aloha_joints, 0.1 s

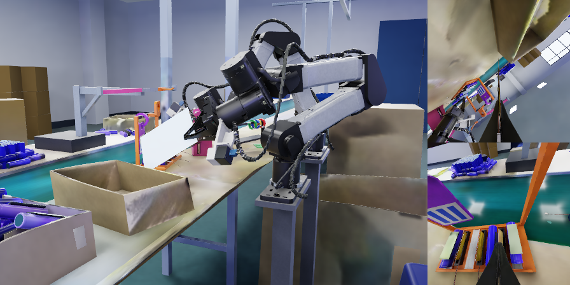R joints 41 114 48 35 21 22, 403 51 46, 84 26 -48, 21 -97 -15, 2. L joints 50 23 16 -29 35 -113, 203 309 129, 87 13 -48, 23 75 62, 1. Camera -165 1025 258, 39 -90 -18, -92 -39 0
[0.865, 0.403, 0.279, -0.502, 0.618, -1.964, 0.01, 0.721, 1.987, 0.845, 0.607, 0.373, 0.381, 0.02]

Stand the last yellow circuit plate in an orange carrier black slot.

[0.865, 0.403, 0.279, -0.502, 0.618, -1.964, 0.00, 0.721, 2.004, 0.853, 0.605, 0.376, 0.377, 0.00]
